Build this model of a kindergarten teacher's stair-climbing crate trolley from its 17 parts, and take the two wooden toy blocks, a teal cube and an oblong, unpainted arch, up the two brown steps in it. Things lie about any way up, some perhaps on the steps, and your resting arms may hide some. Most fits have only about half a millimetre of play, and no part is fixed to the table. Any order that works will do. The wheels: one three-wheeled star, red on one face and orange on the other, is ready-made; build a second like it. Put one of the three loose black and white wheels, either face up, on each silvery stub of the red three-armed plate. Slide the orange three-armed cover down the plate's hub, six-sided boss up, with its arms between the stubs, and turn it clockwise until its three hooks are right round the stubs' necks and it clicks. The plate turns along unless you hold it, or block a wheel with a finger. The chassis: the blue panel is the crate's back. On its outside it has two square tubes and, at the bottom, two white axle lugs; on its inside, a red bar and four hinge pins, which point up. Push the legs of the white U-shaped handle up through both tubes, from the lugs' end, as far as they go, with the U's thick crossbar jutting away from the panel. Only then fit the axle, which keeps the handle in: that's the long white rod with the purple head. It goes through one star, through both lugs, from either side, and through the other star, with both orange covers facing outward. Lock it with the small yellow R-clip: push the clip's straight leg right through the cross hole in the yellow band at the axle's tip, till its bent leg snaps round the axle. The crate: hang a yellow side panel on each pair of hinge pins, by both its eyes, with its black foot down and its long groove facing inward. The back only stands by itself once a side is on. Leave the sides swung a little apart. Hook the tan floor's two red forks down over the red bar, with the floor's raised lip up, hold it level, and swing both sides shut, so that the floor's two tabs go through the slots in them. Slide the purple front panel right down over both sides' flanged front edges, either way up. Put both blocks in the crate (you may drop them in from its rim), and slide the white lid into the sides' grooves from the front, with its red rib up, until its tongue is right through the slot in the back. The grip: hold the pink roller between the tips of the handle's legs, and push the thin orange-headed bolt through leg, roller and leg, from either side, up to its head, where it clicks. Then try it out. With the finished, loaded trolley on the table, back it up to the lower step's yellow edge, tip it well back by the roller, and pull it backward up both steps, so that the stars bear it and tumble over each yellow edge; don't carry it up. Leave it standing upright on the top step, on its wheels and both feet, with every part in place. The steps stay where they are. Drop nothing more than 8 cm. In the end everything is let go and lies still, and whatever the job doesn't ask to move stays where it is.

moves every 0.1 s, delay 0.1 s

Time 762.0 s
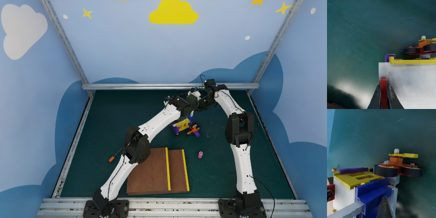C551 R531703409430571506566561543000 L506694389478586546590500544008

R488479493503497502500
R488480493503497502500
R488482494502497503500
R490487494501498503500
R493492496499498503500
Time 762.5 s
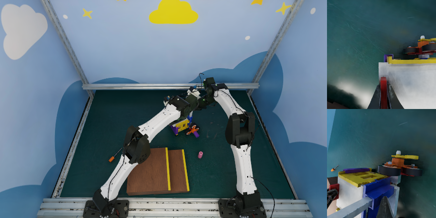C551 R529698408431572507566559546000 L505694389477586545590501544008

R497497497498499503500 L501501502
L501501502
L502500502
L502500501
L502500501
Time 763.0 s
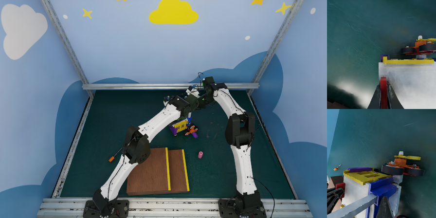C551 R528697408430571507565560547000 L505694389477586545590501544008

R501502501 L501500502
R501503501 L501500502
R500504501 L502500502
R500506501 L502500501
R501507501 L502500501
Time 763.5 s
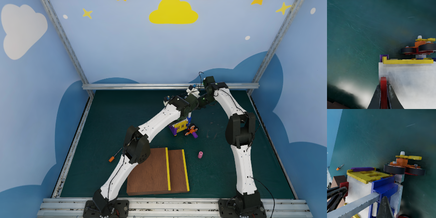C551 R528696407429570506564561546000 L505694389477586545590501544008

R501507501 L501500502
R501506501 L501500502
R500506501 L501500502
R500506501 L502500501
R501506501
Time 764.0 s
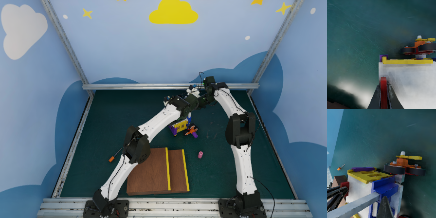C551 R528696407428569506564562546000 L505694389477586545590501544008

R501506501
R501506501
R501505501
R501504501
R501503500
R501502500
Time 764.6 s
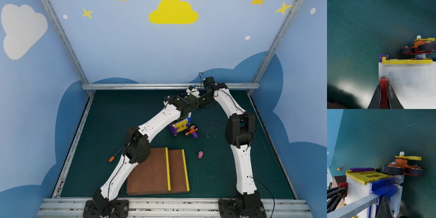C551 R528697408428569506563562546000 L506694389477586545590501544008

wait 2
R506499502 L500500500
R510498503501501497500 L499500499500500500493
R515495504501501497500 L499500499500500500514
R520493505501502497500 L499500499500500500509
R525488505501502498500 L499500499500500500507
R529485506501503498500 L496498499
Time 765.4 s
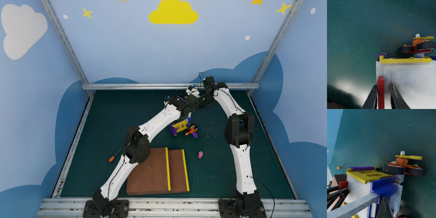C551 R528696407428570504563562547000 L506695389479587544590499544017

R527487506501503498500 L497495496
R524492507501504498500 L499492494
R520497506500504498500 L500488492
R517498506500503499500 L500485491
R516498507501503499500 L500484491
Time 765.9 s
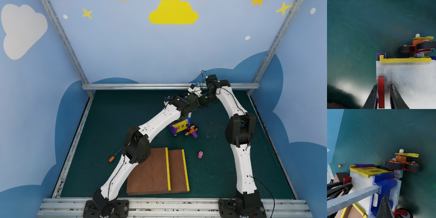C551 R530694407429570503563562547000 L507695388479587544590500543017

R516497507502503499500 L499484492
R515496506502503499500 L498483492
R511496505502503499500 L498483491
R505496502 L499482491
R501496501 L499483491
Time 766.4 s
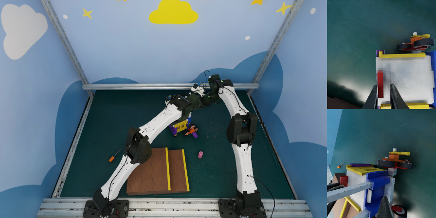C551 R535694409429570505564562545000 L508692387479587544590500543017

R499496500 L498486493
R499495501 L496489493
R499495500 L495490494
R500494500 L495490495
R500494500 L495490496
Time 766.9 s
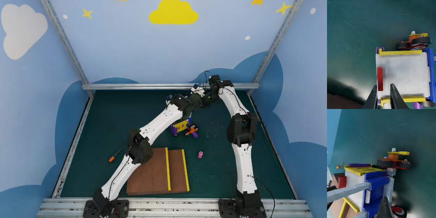C551 R535694409429571506565561546000 L509691386480587544590500543017

R500495501 L495490496
L496491497
L496495498
L496497499
L496497501
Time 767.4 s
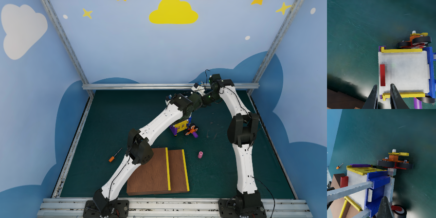C551 R535693409430571507565560546000 L508689385479587544590500544017

L497497501
L498498501
L499497501
L499498501
L500498501
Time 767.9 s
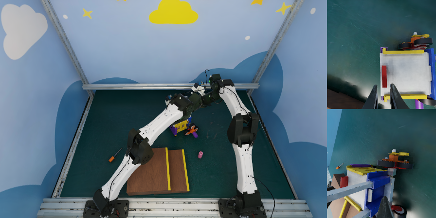C551 R535693409430571507565560546000 L507689385477587544590501544017

L500498501
L500497501
R500502499 L500497501
R500503499 L501498501
R500503499 L500498501
R500503499 L500498501
R500503499 L500498501
R513495501502500501500 L501491496502500498500
R526487502506500502500 L501483491503499497500
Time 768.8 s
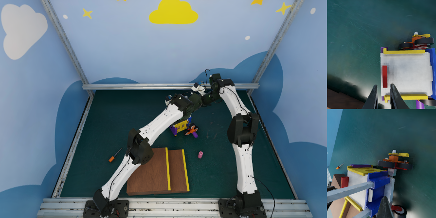C551 R535692409430571507565560546000 L507689385477587544590502544017

R526486502507500502500 L501480491504499497500
R528468498511500503500 L491467494507496494500
R523449495515499504500 L478461496509494493500
R508438488517497503500 L467466503508491494500
R497436482517496502500 L463471512508490495500
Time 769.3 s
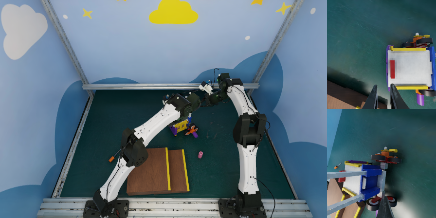C551 R546685409430570515567556549000 L502680380478586546589498546017

R489444476514496501500 L460482521506488496500
R490464482510497501500 L470496517503491498500
R487473479508498498500 L471503514501492500500
R486478475507499496500 L470503512500492500500
R486475469507500493500 L464501514500491500500
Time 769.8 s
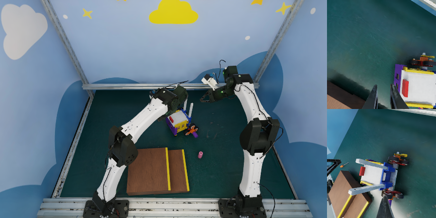C551 R543670401430569520566550556000 L490678386474585546583495556017

R489475478508500495500 L470498512501492499500
R492476476509502494500 L469500511500493499500
R495484472508503493500 L470503509499493500500
R494488465507504492500 L466507509498492500500
R494487476508503494500 L473505508498494500500
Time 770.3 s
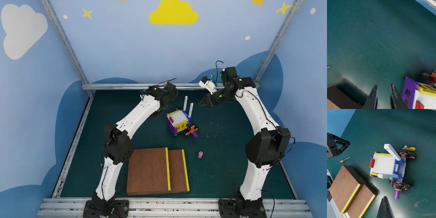C551 R538663385437574523570541558000 L476680391467585541575498566017

R497487477509504494514 L474506506498494500500
R500493475509505493505 L477506505497495500500
R500499466508505492500 L474510505496495500500
R499496476508504494500 L478508504496496500500
R502496478510505495508 L486508501497498500500
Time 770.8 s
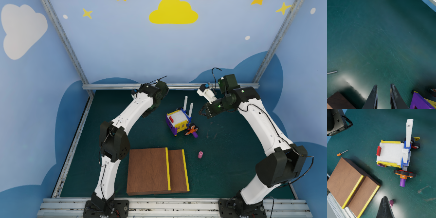C551 R537660370444578528574532559000 L465683394462586535569501572017

R505502478510506494508 L497505499
R506509469509507493505 L501505499
R504502480509505495500 L502502500
R507503483511506496505 L502501500
R509509483512507496505 L503501499
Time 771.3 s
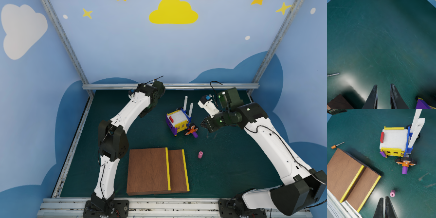C551 R538662357451580536578522558007 L464684394461586534568502573017

R511518474511508495500 L502501499
R508508484510507497500 L502501499
R509509490512508499505
R511516492512508499505
R513527484512508498500
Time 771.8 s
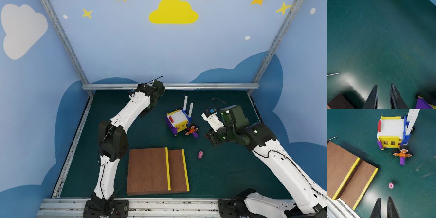C551 R542668346458580543582513556013 L464684394462586534569502572017

R509514492511507499500
R508514498512508500500
R509520501513508501500
R512532495512508500500
R508520499511507501500
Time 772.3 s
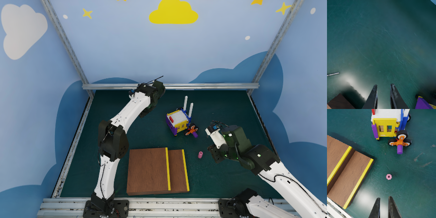C551 R548682335464578551585505552014 L464684393463587533569502572017

R505517505512507502508
R503522508512507503508
R505535504510507502500
R503523506509506502500
R499519514510505504505
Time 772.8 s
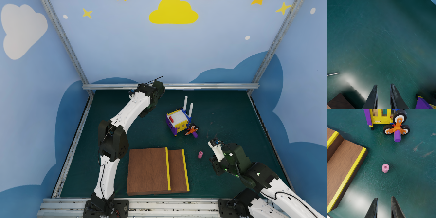C551 R551696331468576557587501549022 L464684393463587533569502572017

R495520520510505504505
R495527519508504504500
R494520519508504504500
R492512522509504505509
R491506523509503505509
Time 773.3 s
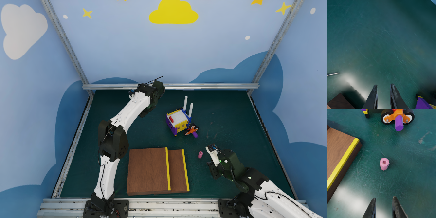C551 R551707333469575558588500548030 L464684393463587533569502572017

R492504523509503505505
R493502521508503504500
R494500519508502504500
R494500517508502504500
R496501516507502504500
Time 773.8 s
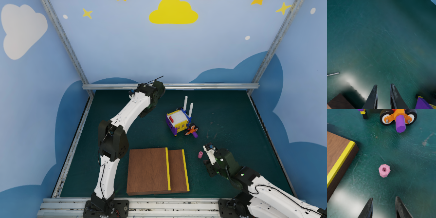C551 R549711337469574560589500546034 L464684393463587533569502572017

R496502514506501503500
R496502514506501503500
R496499512506501503500
R497498510506501503500
R497495509507500503500
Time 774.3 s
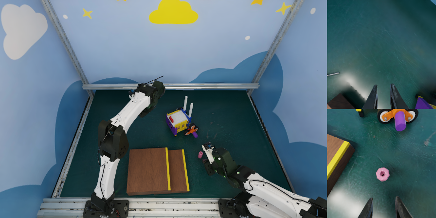C551 R548714339470574560589500545034 L464684393463587533569502572017

R498496507506500503500
R499497506505500502500
R499497506505501502500
R498496506504501502500
R498496505504500502500
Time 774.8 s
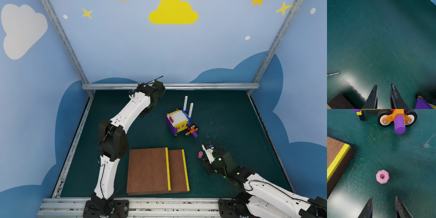C551 R548714340468572562589500545034 L464684393463587533569502572017

R499496504
R500498502
hold
hold
hold
